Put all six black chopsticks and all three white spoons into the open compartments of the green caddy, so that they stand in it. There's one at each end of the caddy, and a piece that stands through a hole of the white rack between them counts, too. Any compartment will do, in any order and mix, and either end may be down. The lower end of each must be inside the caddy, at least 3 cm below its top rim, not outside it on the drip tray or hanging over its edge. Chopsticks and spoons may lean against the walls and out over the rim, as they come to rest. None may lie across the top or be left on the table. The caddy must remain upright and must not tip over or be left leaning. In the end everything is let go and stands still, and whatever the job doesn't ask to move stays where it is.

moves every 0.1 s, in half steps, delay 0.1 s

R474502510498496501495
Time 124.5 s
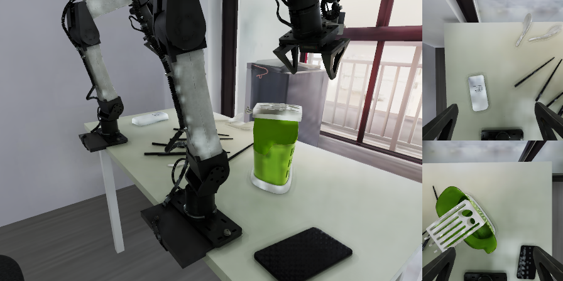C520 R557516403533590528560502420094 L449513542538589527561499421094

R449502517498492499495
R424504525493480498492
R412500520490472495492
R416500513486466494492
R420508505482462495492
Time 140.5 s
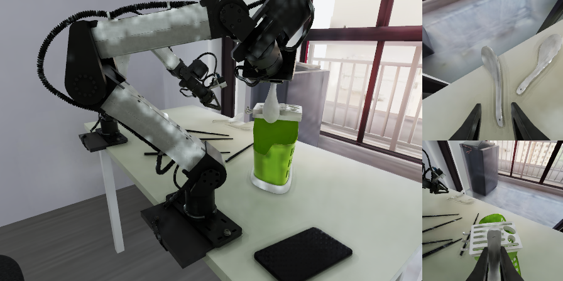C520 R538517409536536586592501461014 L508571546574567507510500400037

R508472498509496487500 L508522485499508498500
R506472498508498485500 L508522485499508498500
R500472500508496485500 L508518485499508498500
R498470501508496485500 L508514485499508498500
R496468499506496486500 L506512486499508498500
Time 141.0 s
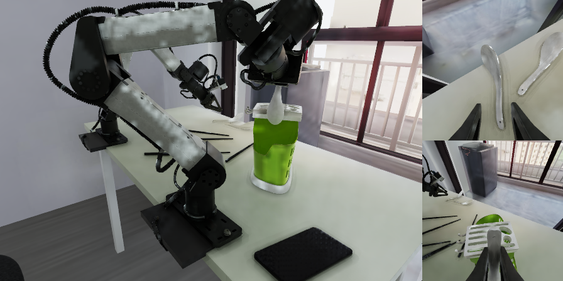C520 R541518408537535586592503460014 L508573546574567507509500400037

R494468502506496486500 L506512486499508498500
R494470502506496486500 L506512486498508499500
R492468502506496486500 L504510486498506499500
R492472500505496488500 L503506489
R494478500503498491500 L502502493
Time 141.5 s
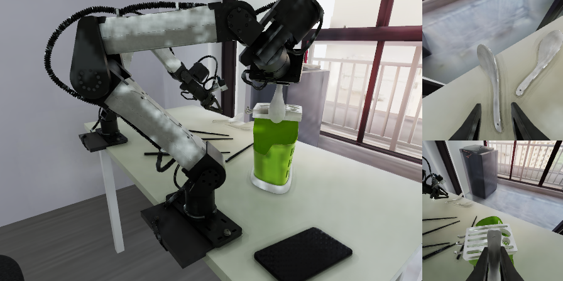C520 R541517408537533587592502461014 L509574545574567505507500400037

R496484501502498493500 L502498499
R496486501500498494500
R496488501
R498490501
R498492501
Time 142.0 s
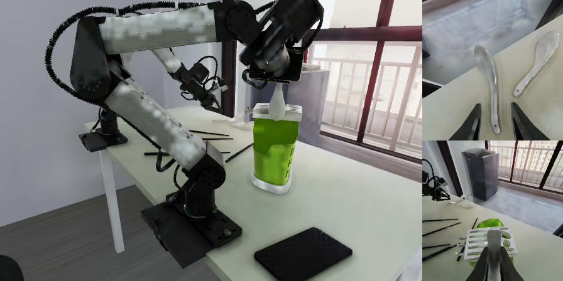C520 R541515408536531588592501462014 L509574544575566504506499400037

hold
hold
hold
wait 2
R499526498 L499514502
R501548496 L501528502
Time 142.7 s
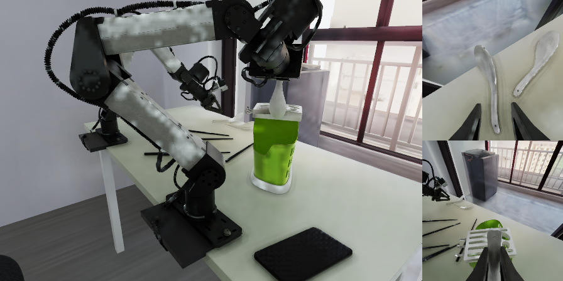C520 R540514408537530588592499462014 L509574544575566504506499400037

R501578496 L501540502
R503600495 L499546502
R507602494 L499542502
R507592494 L503532503
R507578496 L503522503
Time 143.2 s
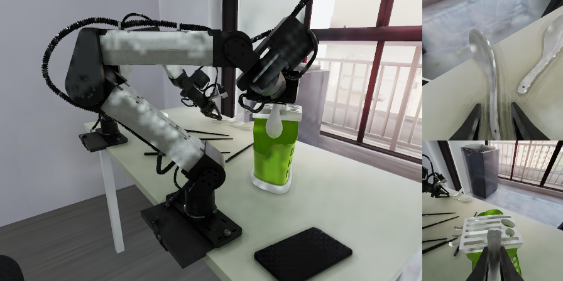C520 R540529408536532588592501462014 L509583544574568503506498400037

R505566496 L503516503
R503554497 L503512503
R503538497 L502508501
R501534498 L501506502
R499534498 L498508501
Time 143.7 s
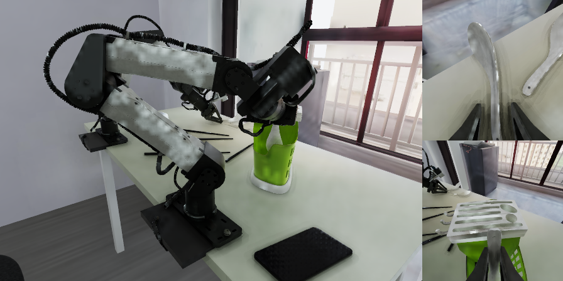C520 R541538407537531588592499462014 L510586544575566504506499400037

R499538498 L496508499
R499538496 L496510499
R499534496 L496510499
R498532499 L495510497
R496532499 L495512497
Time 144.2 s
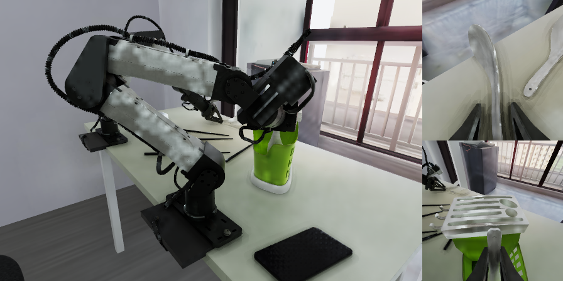C520 R541542407537531588592497462014 L510586544576565504506500400037

R496532499 L493512498
R496528499 L493512498
R496524499 L493512498
R496520499501500504521 L493512496499500504495
R496520499502500506521 L493512496497500505495
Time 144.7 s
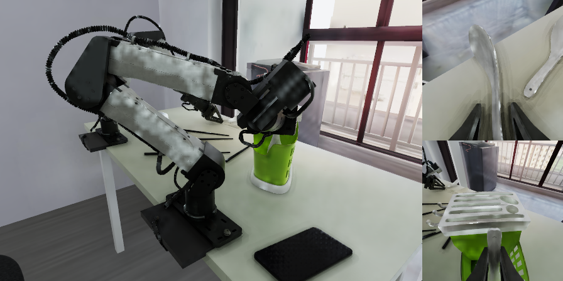C520 R541544407537530588592497462018 L510586545576565505506500400036

R498518499502500506513 L493512496497500505492
R499510498 L493512496497500505492
R500504500 L493512496497500505492
L493512496497500505495
L493512496
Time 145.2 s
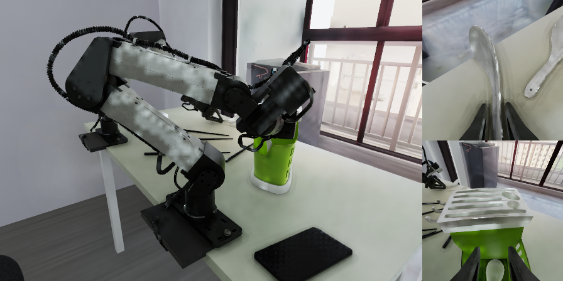C520 R541545407537530588592498462034 L510586545576564505506501400023

L493512496
L493512496
L493510496
L494510495497500505495
L494508495497500503495
L494508495497500503492
L495508497497500503493
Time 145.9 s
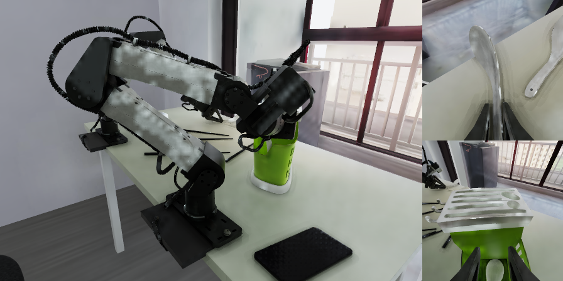C520 R541546407537530588592498462034 L510586545576564505506501400016

L494508495497500503495
L494508495
L494508495
L494508495
L494508495497500503495
L496508495497500503495
L494508495497500503495
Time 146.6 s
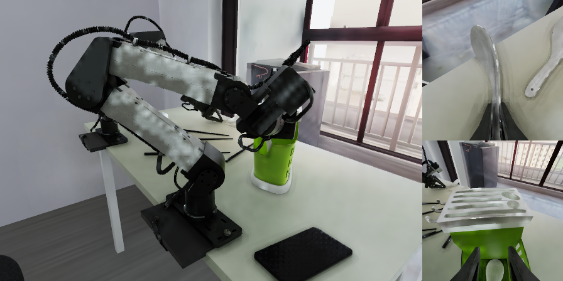C520 R541546407537530588592498462034 L510586545576564505506501400010

L494508495497500503506
L495508497
L496508495
L496508495
L494508495
L495508497
L495508497
L496508495
L496508495
L497508497
L495508497
L495508497
L497508497
L496508495
L497508497
R498480501 L496484495
R498458501 L496462493
R494438502 L497438484
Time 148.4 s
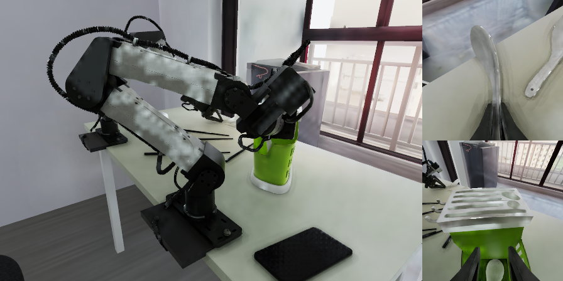C520 R540545407537530588592499462034 L510586545576564505505501400010

R492420502 L501416481497498503500
R481414508 L510398476496496501500
R470416513499500502500 L525378478497492497500
R456424520494494502500 L536364481496488495500
R448432522490490501500 L543350485495486491500
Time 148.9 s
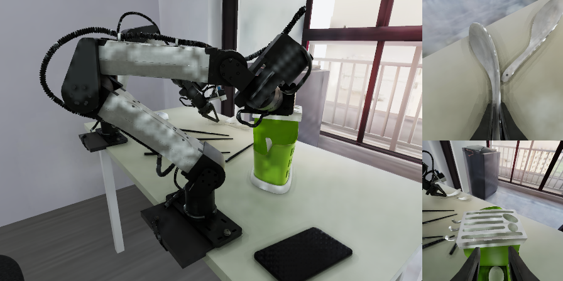C520 R538531408536528589593496464034 L505584536566575495506489401010

R462458513490494503495 L547356505505486482500
R480482504492500507495 L551364522515488473500
R494500495493504506495 L555372536521492465500
R499498496495504504500 L563372542526494461500
R499492498 L565374543525494459500
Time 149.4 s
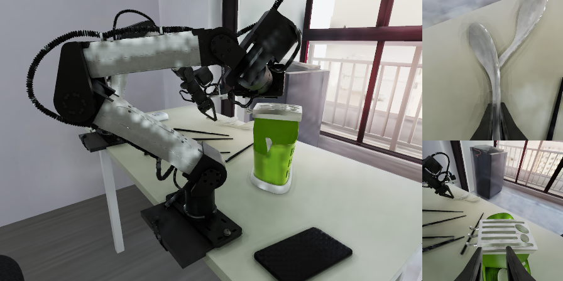C520 R532524411531531590595495469029 L503581530557582489512479403010

R501490498 L565374543527494458500
R476480509490490495500 L566360524517492466500
R452474523484478490500 L563358502503490476500
R434478532479466485500 L552372478488486489500
R431494533476464484500 L532404459475484501500
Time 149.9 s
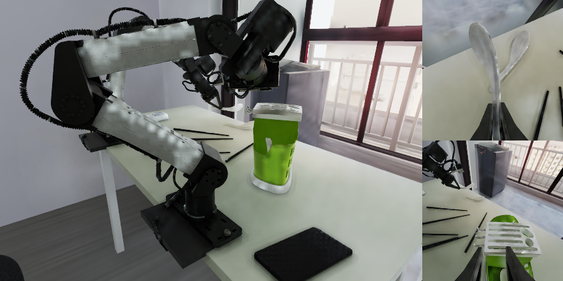C520 R527520413526534590597490476028 L510566532563577494515481403010

R434512530473464485500 L517426451467482510500
R438520529472464483500 L512432448466482512500
R442524528471466481500 L516432447466482512500
R446526529471468479500 L518438442464484513500
R450530529471470479500 L519448438460484514500
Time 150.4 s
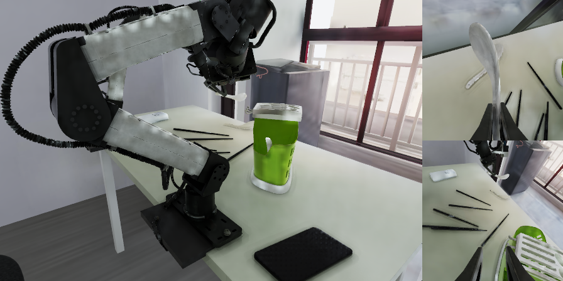C520 R508521421498547588597479513028 L513549522557581486528465411010

R457532530472472477500 L520460435457484517500
R461534530474472476500 L522474433456484520500
R459536531474472476500 L524476432456486520500
R458534534476470476500 L523474430456486520500
R456534534478468475500 L525470430455486518500
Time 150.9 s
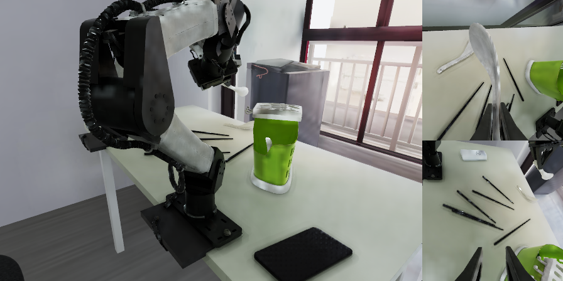C520 R495527426483562577587474541028 L515540511550583474541451423010

R458536535480468475500 L524470428455484518500
R457536536482466474500 L524470426455484518500
R455536537482464474500 L526472425456486520500
R453536537482462476500 L528474425456486520500
R452538535482462476500 L528476425456486520500
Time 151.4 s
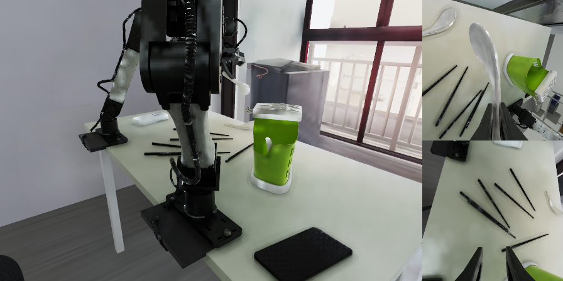C520 R483535433473576559570474567028 L518531498543581460555441441010

R452542533482460476500 L525478424454486520500
R450542529483458478500 L526478421454484520500
R451542531483458478500 L531478422453484518500
R450548529481456479500 L532478419453486518500
R450552528479456479500 L534478419453486518500
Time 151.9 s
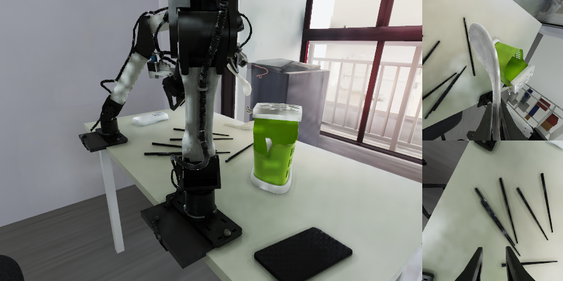C520 R472544439470587538545478586028 L520524485538575446568438462010

R451554525479456479500 L535480421453486518500
R452558523477454480500 L534482419453486518500
R454560520477454480500 L536482418455486518500
R455564518475454480500 L542480418455486516500
R457568515477456480500 L551480418457486511500
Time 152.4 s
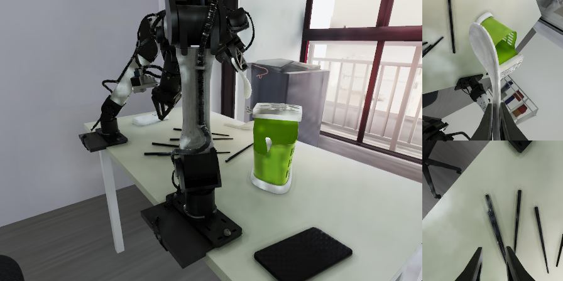C520 R461554446472594517517487598028 L522520470533566433581443484010

R459572510478460482500 L553482419458486506500
R475554501483472486500 L549490441467490502500
R482552497486480489500 L543490448474494497500
R487548498489486491500 L538468453478496488500
R484550501489486491500 L536470452480498487500
